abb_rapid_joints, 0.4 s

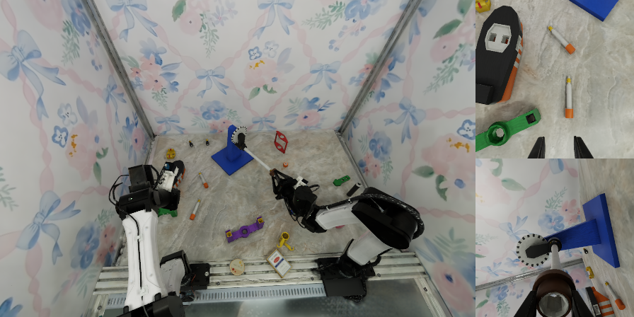R joints 44 93 23 64 23 106, 336 -75 156, 93 35 -10, -18 20 -96, 28. L joints 17 53 57 -63 17 26, 228 324 213, 54 -14 -83, -24 -97 1, 24. Camera -123 113 859, 62 -3 -78, -5 -100 1
T_ROB_R: MoveAbsJ [43.8,93.2,23.0,64.1,23.4,106.3], vmax, fine, tool0;
T_ROB_R: g_MoveTo 27.9;
T_ROB_L: MoveAbsJ [17.3,53.5,56.7,-63.2,17.0,25.7], vmax, fine, tool0;
T_ROB_L: g_MoveTo 23.6;

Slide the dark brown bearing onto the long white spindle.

T_ROB_R: MoveAbsJ [43.6,94.8,23.8,64.6,22.4,106.1], vmax, fine, tool0;
T_ROB_R: g_MoveTo 0.0;
T_ROB_L: g_MoveTo 23.7;
